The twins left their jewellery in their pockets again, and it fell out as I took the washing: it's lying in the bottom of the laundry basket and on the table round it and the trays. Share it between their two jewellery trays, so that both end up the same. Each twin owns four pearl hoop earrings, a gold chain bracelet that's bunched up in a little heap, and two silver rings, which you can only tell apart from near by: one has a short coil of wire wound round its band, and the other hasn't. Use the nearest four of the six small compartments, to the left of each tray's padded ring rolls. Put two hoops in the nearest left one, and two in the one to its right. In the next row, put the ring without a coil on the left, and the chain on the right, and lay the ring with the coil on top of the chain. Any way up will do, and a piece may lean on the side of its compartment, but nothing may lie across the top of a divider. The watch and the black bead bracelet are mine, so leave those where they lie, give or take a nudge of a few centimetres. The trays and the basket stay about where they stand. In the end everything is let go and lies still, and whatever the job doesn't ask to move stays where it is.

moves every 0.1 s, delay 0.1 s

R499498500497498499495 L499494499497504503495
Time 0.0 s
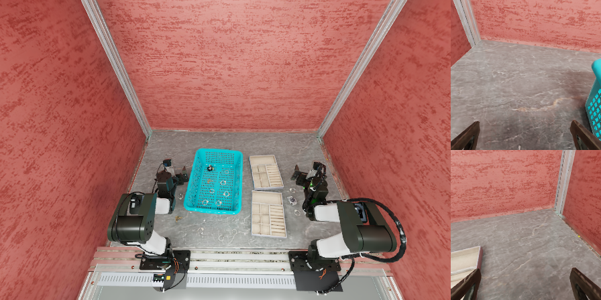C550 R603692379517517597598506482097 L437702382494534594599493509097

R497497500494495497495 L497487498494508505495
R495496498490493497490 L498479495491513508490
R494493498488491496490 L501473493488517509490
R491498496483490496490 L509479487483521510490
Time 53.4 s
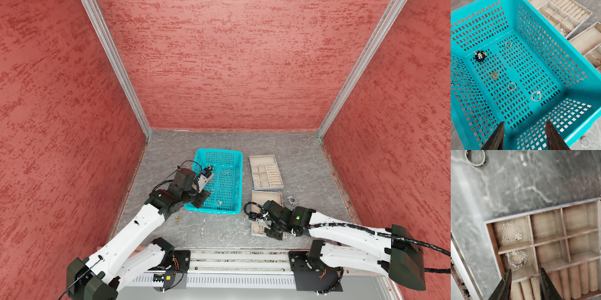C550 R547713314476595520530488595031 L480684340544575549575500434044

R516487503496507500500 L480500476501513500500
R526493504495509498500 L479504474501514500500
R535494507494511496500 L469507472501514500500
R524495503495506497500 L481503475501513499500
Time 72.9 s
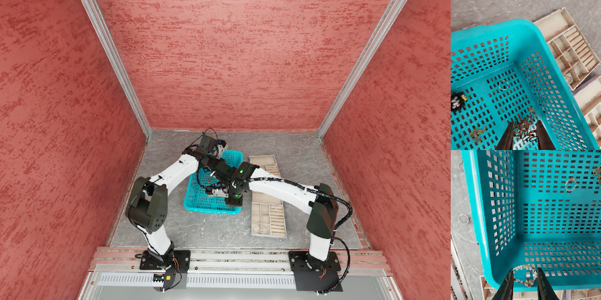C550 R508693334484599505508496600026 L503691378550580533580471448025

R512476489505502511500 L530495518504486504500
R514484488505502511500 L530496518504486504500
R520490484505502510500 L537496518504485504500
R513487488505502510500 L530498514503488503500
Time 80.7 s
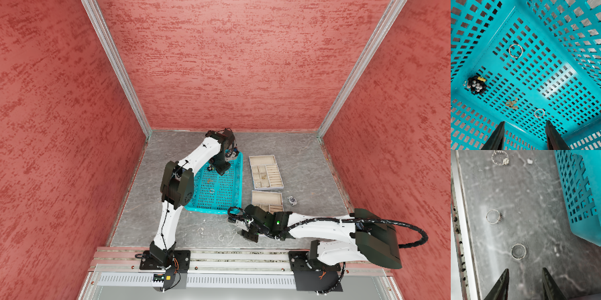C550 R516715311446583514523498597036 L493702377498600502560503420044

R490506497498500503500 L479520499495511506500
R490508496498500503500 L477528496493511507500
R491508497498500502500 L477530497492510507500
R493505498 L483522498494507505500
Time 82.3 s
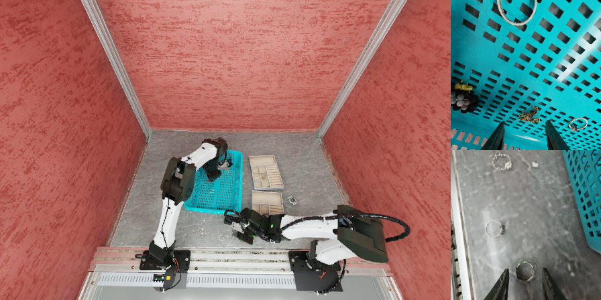C550 R511720311443581514524501597037 L482719377485599497544503410044

R497503500 L496504493496500501500
R498503500 L496503494496500500500
R499504500 L496503494496500500500
R499504499 L496503493496500500500
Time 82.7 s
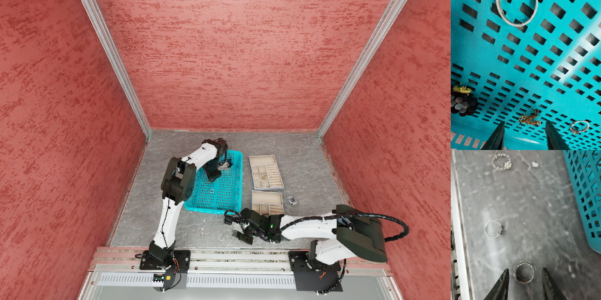C550 R511720311442580514524501597037 L482719378485599497544504410044

R499503499 L496503493496500501500
R499502499 L496502494496500501500
L497501496
L498500497
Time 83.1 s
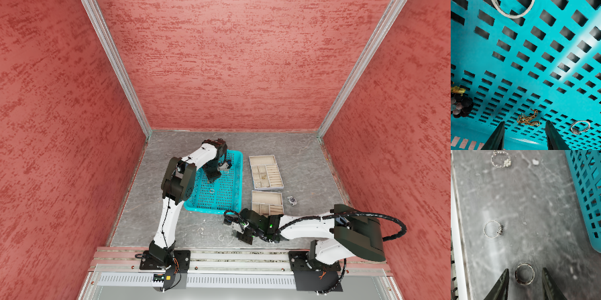C550 R511721311443581513524501597037 L481720377484599494544502410044

L500498499
L501497500
L502498501
L502498502
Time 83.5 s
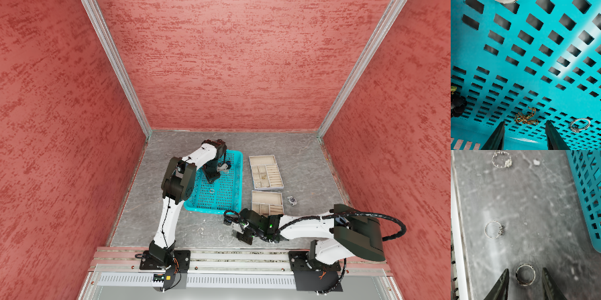C550 R511721310442581513524502597037 L480721376483598492544501410044

L502498502
L502498502
L502498502
L501498501
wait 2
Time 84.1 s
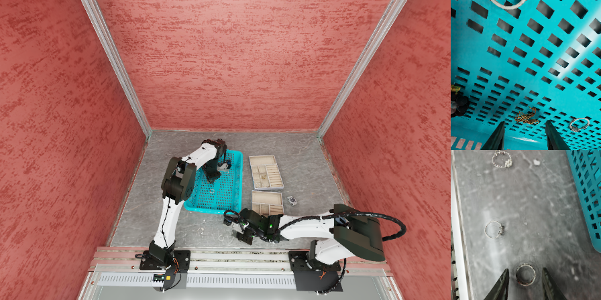C550 R511721310442581513524502597037 L481720376484598493544501410044

hold
R501503500 L500504499
R502505500500500499500 L499507499499500501500
R503508499499500498500 L499513497497500501500
R504510499499500497500 L498518496496500502500
R505511498499500497500 L498521495495500502500
R505511498499500497500 L498521495495500502500
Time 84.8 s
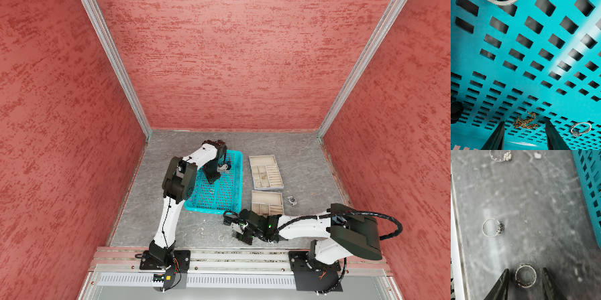C550 R511723310444582512524502597037 L480722375483598491544499410044

R505510498499500497495 L498518496496500502495
R506510498498500496495 L498519496496500502495
R508511498498500495490 L498520495495500502490
R510512498499500494490 L498521494495500502490
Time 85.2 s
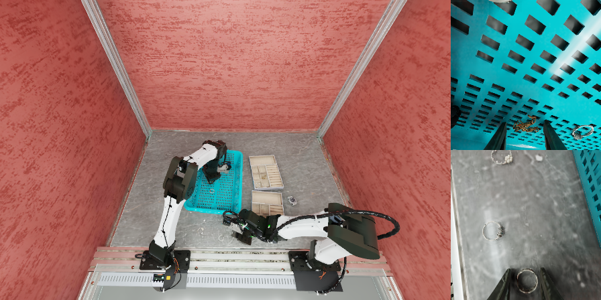C550 R510723310442581512524503597031 L480723376482598490544499410038

R506495500500501497490 L500499498499500500490
R501477502502501500492 L502477501504500498490
R510474506501500501495 L508465496504497496490
R516472510501499503500 L515453492505495494490
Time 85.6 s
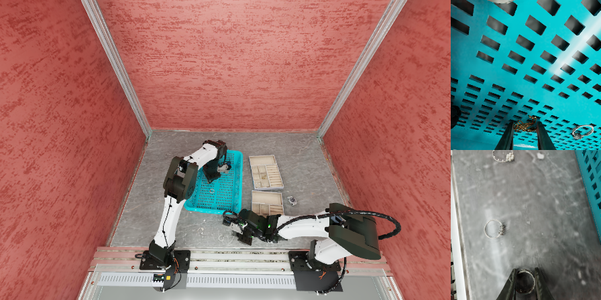C550 R510722310443581511523503597021 L480722375482598490544499410025

R521477512500498503500 L520445490507493492490
R530483516499497502500 L523446484506491492495
R536488517497495501506 L524452477504490493495
R539488518497494502500 L523457474502489493495
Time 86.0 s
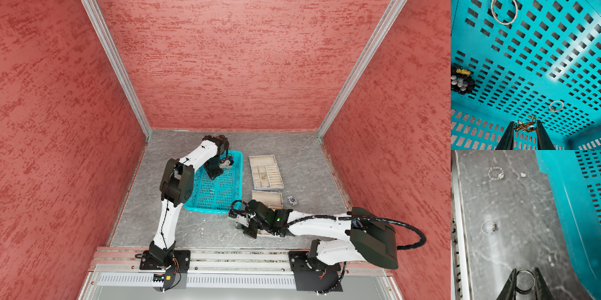C550 R516714316439578513525504597020 L485710373489599494549500413025

R535489519497493504500 L524461473502489494505
R532491519497491505500 L526461473502488493500
R530493519497490505500 L527460473503487493500
R521493511498490504500 L522466478502489494500
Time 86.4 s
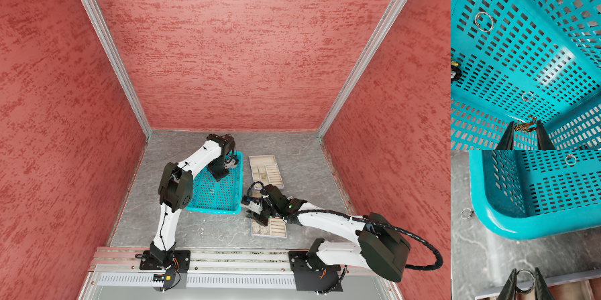C550 R527711327435576512526507596020 L493701365494600493556498417025

R518492512498489505500 L522468478502488494500
R519492516498489506500 L524469477502488494500
R525493524497490507500 L528468473502487494500
R520493516498491506500 L524470477503489494500
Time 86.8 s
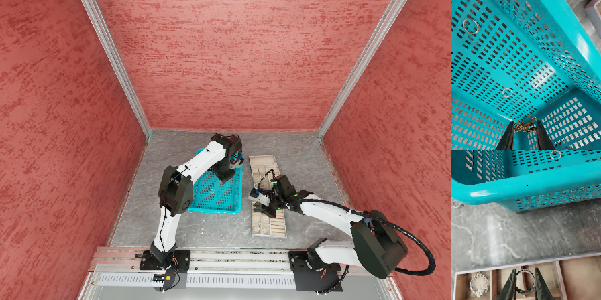C550 R536710335432573507522511597020 L501695359498600493563495422025

R518493513498489506500 L525471477503488494500
R519493514498489506500 L525473477502487494500
R524494521497490506500 L530473475502486493500
R520494515498492505500 L525477479502488494500
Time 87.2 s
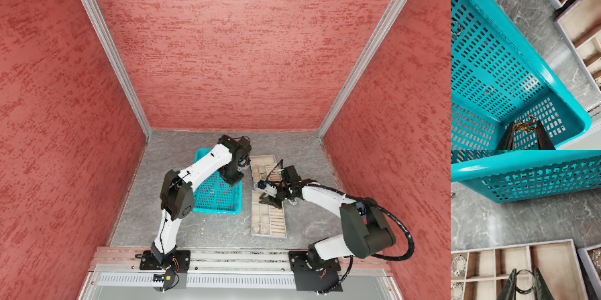C550 R544710344430571503518513597020 L509689351502600493569493428025

R517494512498491505500 L527485479501488495500
R518494514498491504500 L530492481501487496500
R520495522497491504500 L535498480501486496500
R518496517497493503500 L531501484500488497500
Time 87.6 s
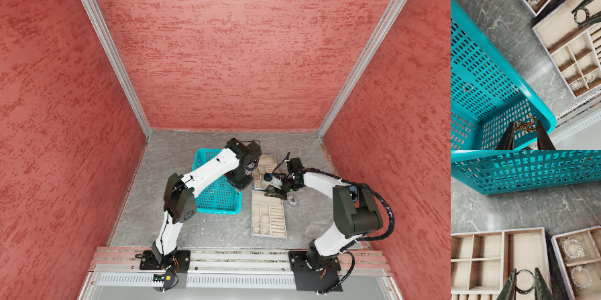C550 R551711353428569500513513598020 L518687344506600493575491435025

R513496516497492501500 L531510484499487498500
R510497517497492499500 L531517484499486498500
R510498527498492497500 L533521481499486498500
R509499519497494497500 L528518484500489498500
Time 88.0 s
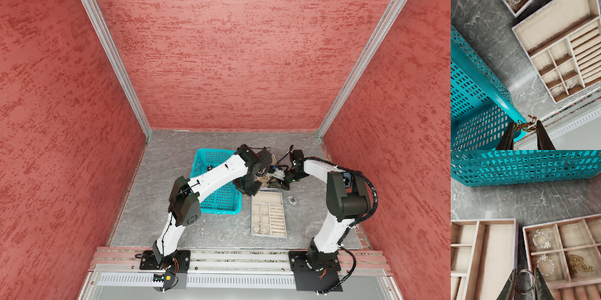C550 R555711365429570497507511599020 L527689338508599493581489443025

R504500515498494494500 L528523484499489499500
R498500512499493492500 L529528485500488499500
R493499518500493490500 L531533483500487498500
R493500510499494492500 L525527487500489498500
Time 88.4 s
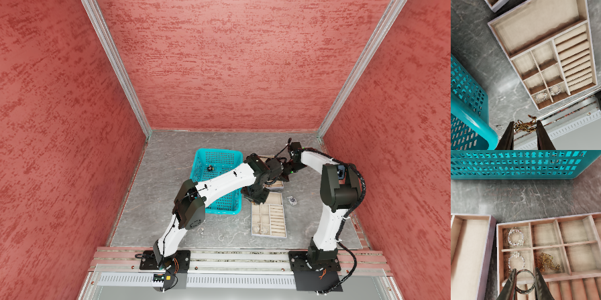C550 R556711375432574497502506600020 L535694331509599492586488450025

R489502507499496491500 L525527489501489498500
R487504504499497490500 L526528492502489497500
R484504508500498489500 L525531491501489498500
R487504507500499491500 L520528492501491499500
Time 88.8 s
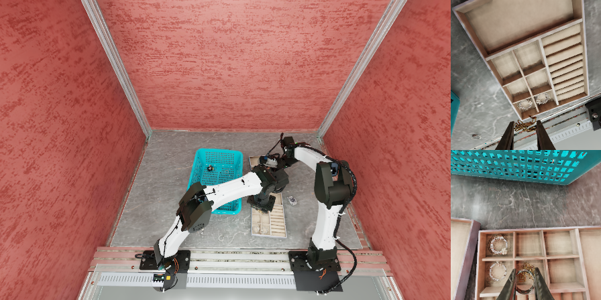C550 R551711380439579497496500600020 L542701326512599492589486457025

R491506504500500492500 L517525495502493499500
R494507501500500493500 L514522498503494499500
R495508501499500493500 L512520499503495499500
R493507500499500494500 L510520499503495499500
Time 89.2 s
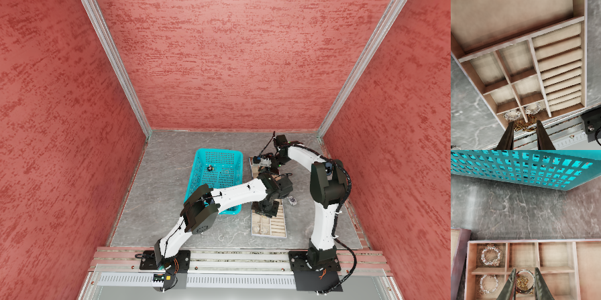C550 R546712382444583499494498600020 L546707323513599492591485462025

R494506500499500495500 L508519500503496500500
R496505500499500496500 L507517501503496500500
R498503500499500497500 L506514502503497500500
R500505498498500498500 L503514502503498500500
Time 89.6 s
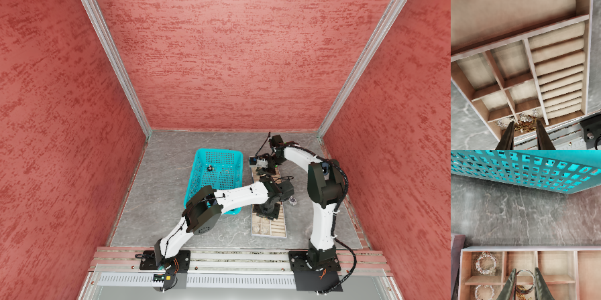C550 R544714382448585499493496600020 L548711322513599492592485465025

R501507496497500498500 L502515503503499501500
R502508495497500499500 L500515503503500501500
R502508494496500499500 L501513503503500501500
R502508493496500499500 L500511503
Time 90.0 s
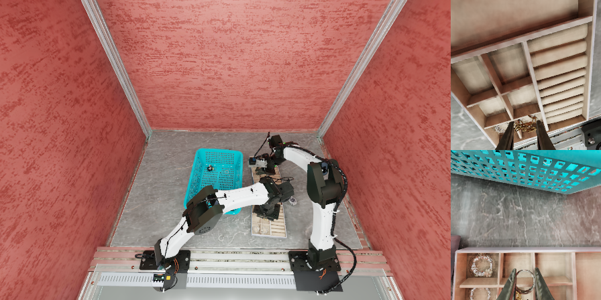C550 R543714383448585501493495600020 L549713322514599492592485465025

R502508492495500498500 L501509503
R502507491495500498500 L501509503
R503507491495500498500 L500509503
R503507491495500498500 L500508502
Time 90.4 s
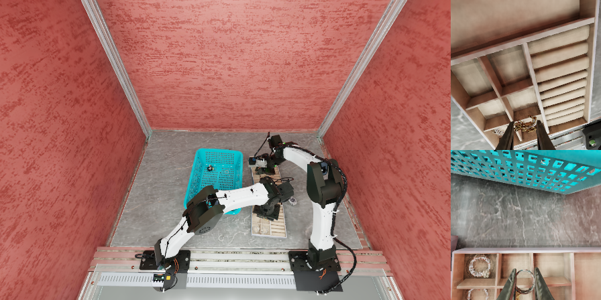C550 R543714384448585501492494600020 L549714323514599493593485465025

R502506491495500499500 L500505501
R502505492496500499500
R501503494497500499500
R501501496
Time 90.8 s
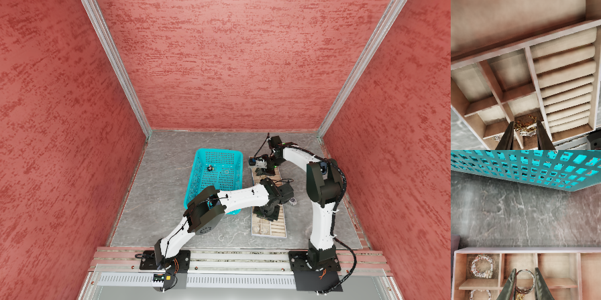C550 R544716382449586499492497600020 L549715323513599495593486465025

hold
hold
hold
hold
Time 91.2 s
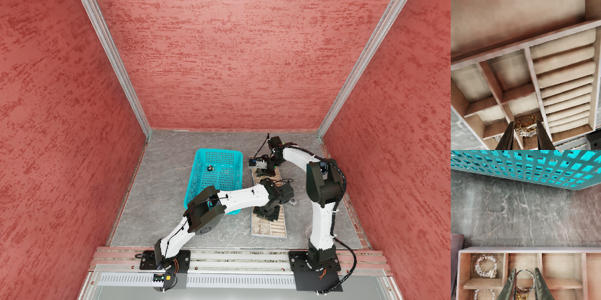C550 R544716381449586497492498600020 L549715323513599495593486465025

R496499501501499500500 L501499499
R493499500502498501500 L502499499
R493499501 L502499499
R495499502 L503499500
R498499503 L503499500
R499499503 L503499501
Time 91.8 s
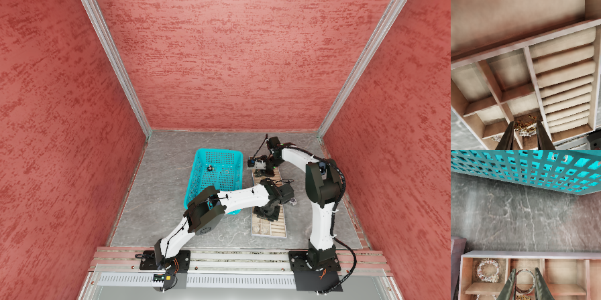C550 R542716380449586497491499600021 L549716323513599495593486465025

R499499503 L503498501
R499499502 L503498501
R499504501500500500500 L502499501
R500509500498500500500 L501502500
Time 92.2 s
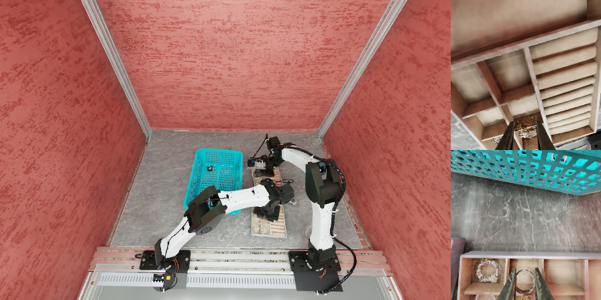C550 R542716381449586497491498600021 L549716323512599495593487465025

R500512498497500499500 L501503500
R500513497497500499500 L500504500499500500500
R500508498498500500514 L499505499499500501514
R500505499 L498506499499500501505
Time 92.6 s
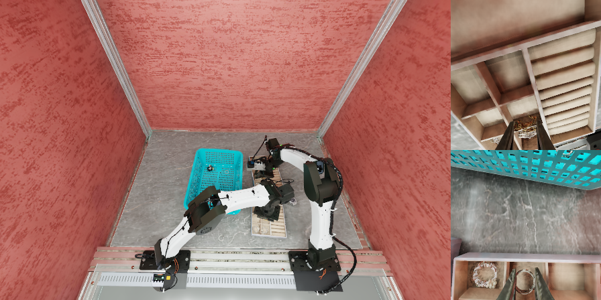C550 R542720380450586495491501600023 L549716323513599495593486465027

R500504499499500500500 L499506499
R500505498498500500492 L499504499499500501495
R499483501503500501495 L501487500501500497500
R498462505509500503495 L503469501503500493500
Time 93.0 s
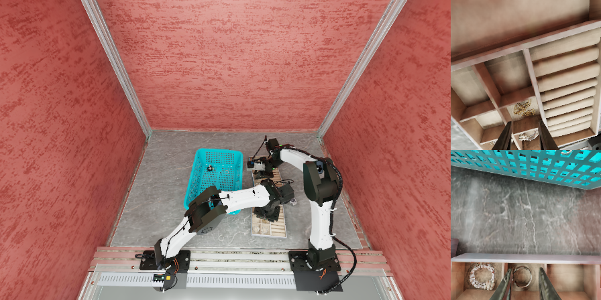C550 R542720381449586495491500600027 L549717323512599495593487465029

R508459506505501506500 L495459508505501493500
R519459505500502508500 L485450515506503494500
R517467503498502508500 L484455515506503495500
R524471494496503509500 L476458518507503497500
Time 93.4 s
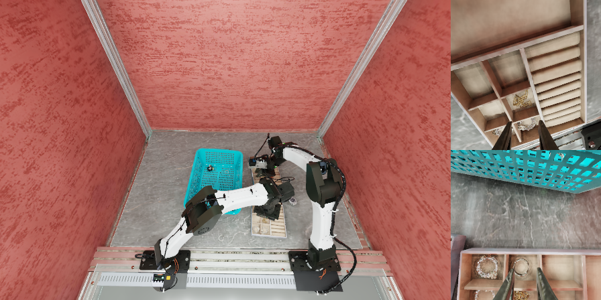C550 R545715382447585497492499600025 L549710324516599497592484463029

R525474482494502510500 L472462520507504498500
R521474479494501510500 L472467517507504499500
R518476472494502510512 L470465519508505498508
R514478467495502510512 L468464521509506497508
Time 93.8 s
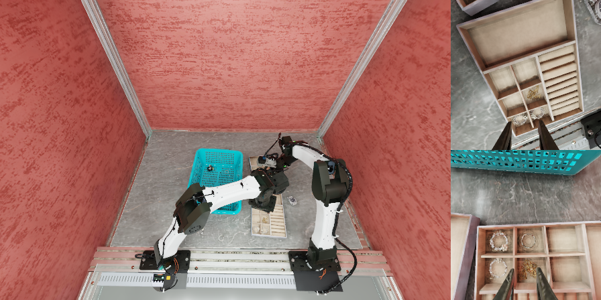C550 R553712379441581493497507600027 L543701330518598502591484461031

R510481465495502509507 L468466520508506497505
R502482462497502507500 L469467523509506497500
R496482461500503505500 L471469525510506497500
R492483457501503504500 L471471525511507496500
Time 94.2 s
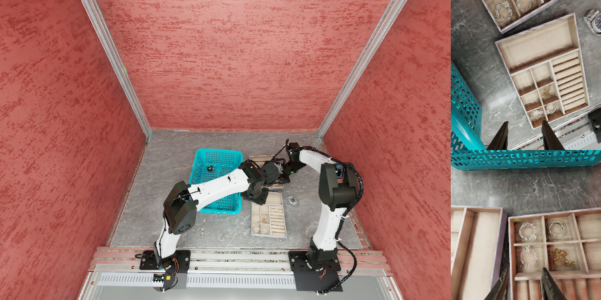C550 R557712367437577488500515599036 L535693336521598508589485457037

R493482475503503504500 L478477518508506497500
R487484478504502501500 L479479519508506496500
R483488476505503499500 L480480520508507495500
R480491464504503496500 L477480523509508494500
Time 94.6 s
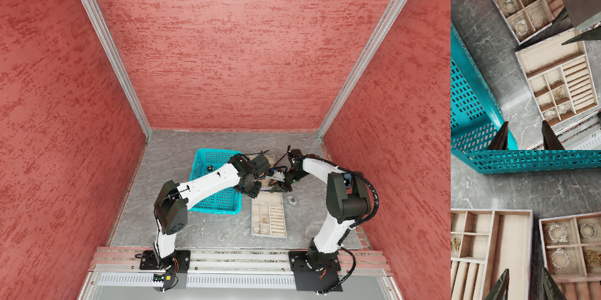C550 R555710356437577489502516599036 L529689342522597513587486453037

R487489477504503496500 L482481519507506494500
R487489483506504496500 L484482519508507494500
R484492481506504495500 L484485521509508494500
R480493470505504493500 L480488524510509494500
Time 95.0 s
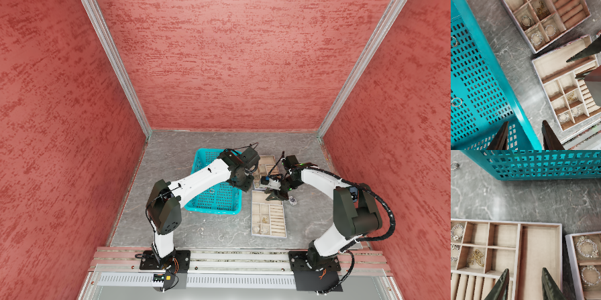C550 R550709345440579490502514599036 L522687349524596517585487449037

R483490478505503495500 L484487521509507494500
R484490483506505495500 L486487522510507493500
R482492483506506494500 L487489524510508493500
R478493475507506492500 L484492527511509493500
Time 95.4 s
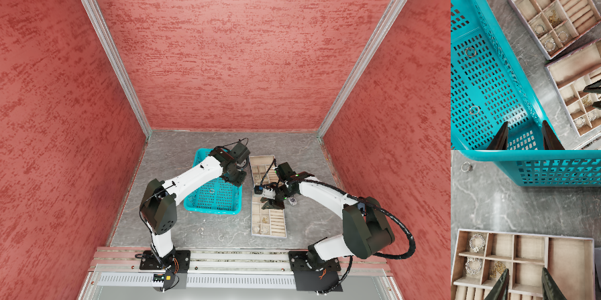C550 R543709335445583491502512599036 L515688356526594520583489445037

R483491482506505494500 L487490524510507494500
R482488488507507495500 L490496523510507494500
R479487489508508495500 L493501524509508494500
R472485482509506494500 L491508526509509495500
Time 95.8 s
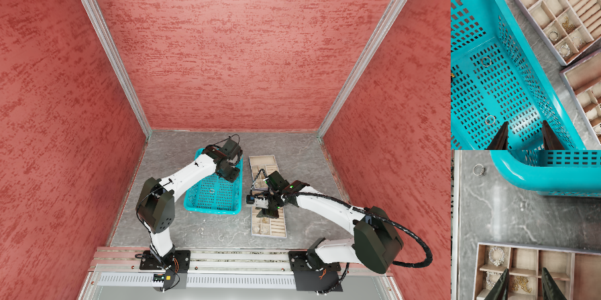C550 R536708325452588493502508600036 L510691363528593524581491442037

R477484488509506497500 L493505524508507495500
R477486491508508496500 L495509525509507495500
R474487491507508494500 L498514525509508495500
R468489484507507493500 L497519528509508495500
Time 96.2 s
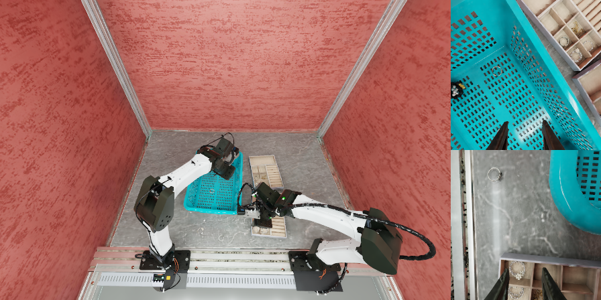C550 R529708316460592496501505600036 L506694370531591528578493438037

R476492489505507494500 L498515524508507496500
R477497493504508493500 L500514524508507495500
R471497495504507493500 L503514524509508495500
R461498492504506492500 L502518527509507495500
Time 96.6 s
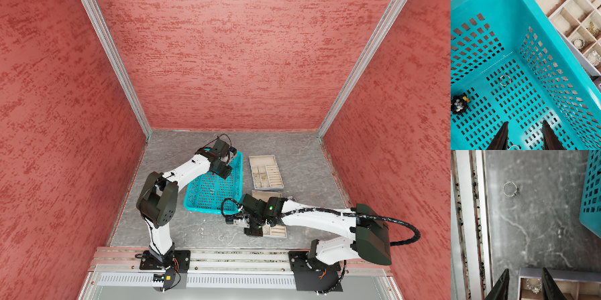C550 R521709309469595499502502600036 L504701376533589531575495434037

R468496493504504495500 L501516522508506496500
R470500499503505495500 L502515521508506495500
R470504503502505495500 L503514521509506495500
R464507504502504494500 L503515522509506495500
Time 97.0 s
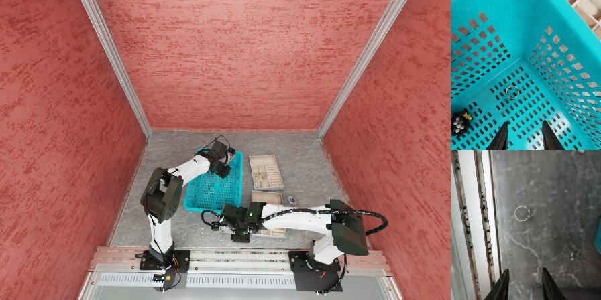C550 R510711305478598499503501600036 L503708382535588533573497431037

R469506502502502496500 L502514519507505496500
R477505499501502497500 L503512517507505496500
R483504499501502497500 L504509515507505496500
R485504499501501498500 L504509513506504496500
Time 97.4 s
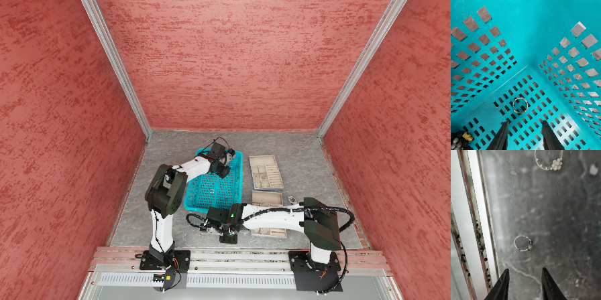C550 R501717304485599498504502600036 L503714387537586536571499429037

R486504499501501498500 L503508510505503496500
R489502500 L502507509505503496500
R488499501501501499500 L502505508505503496500
R491499502 L502504507504503497500
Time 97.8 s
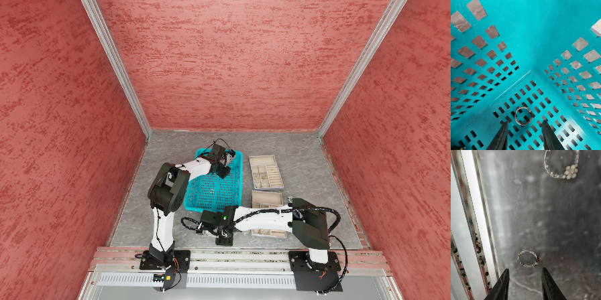C550 R499721303489599497505504600036 L504717389538585537570500428037

R493500503 L502504505503502497500
R496502503 L502505504503502498500
R496502504 L502504503503501498500
R496501504 L502503502503501498500
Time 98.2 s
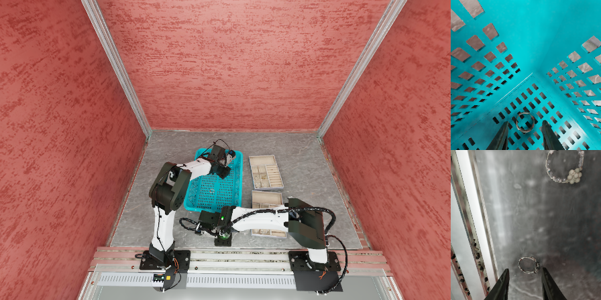C550 R498722303490599497505504600036 L504719390539584538569500428037

R497500503 L501501502503501498500
R498500503 L500500502502501498500
R499500503 L500500502502501498500
R499500503 L501500502502501498500
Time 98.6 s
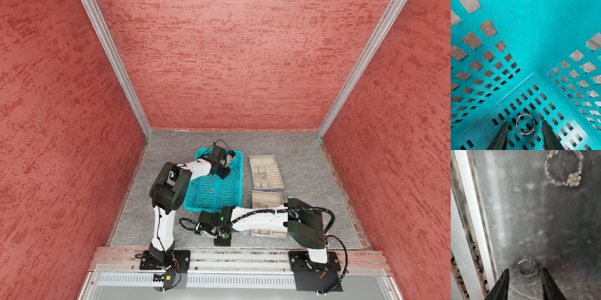C550 R497722303489599497505504600036 L504720390539584539569501428037

R499499503
R499499502 L501499501
R499499502 L501498501
hold
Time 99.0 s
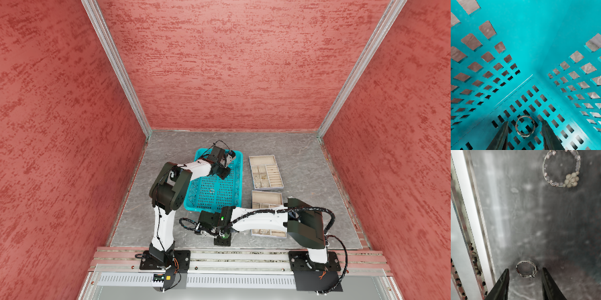C550 R497722303489599498505503600036 L505720390540583540569501428037

hold
hold
hold
hold
